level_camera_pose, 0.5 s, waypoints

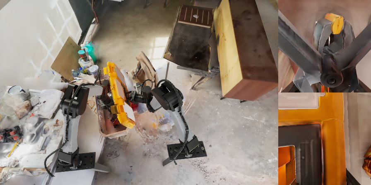R -110 904 490, -93 25 27, 28 95 9, 52. L -224 1007 462, 16 99 -3, 95 -14 26, 73. Camera 916, -1 87 50, 100 2 0
R472726372407525527528595509052 L444752366516599497595486526073

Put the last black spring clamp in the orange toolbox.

R472726372407525527528595510011 L444760369512599502596488526066
